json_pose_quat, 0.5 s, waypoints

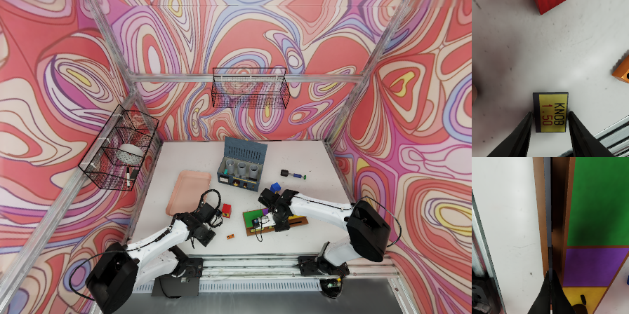R 159 -123 47, 0 -1 -100, 99 16 -1, 3. L 127 197 16, 13 -12 -98, -65 -76 0, 46. Camera -121 64 886, 64 -1 -77, -1 -100 0
{"right": {"position": [0.159, -0.123, 0.047], "rotation": [0.002, 0.647, 0.762, -0.006], "gripper": 0.003}, "left": {"position": [0.127, 0.197, 0.016], "rotation": [0.032, 0.934, -0.347, 0.081], "gripper": 0.046}}

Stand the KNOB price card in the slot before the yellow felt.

{"right": {"position": [0.155, -0.129, 0.068], "rotation": [0.000, 0.652, 0.758, -0.017], "gripper": 0.018}, "left": {"position": [0.122, 0.201, 0.035], "rotation": [0.022, 0.945, -0.316, 0.074], "gripper": 0.028}}
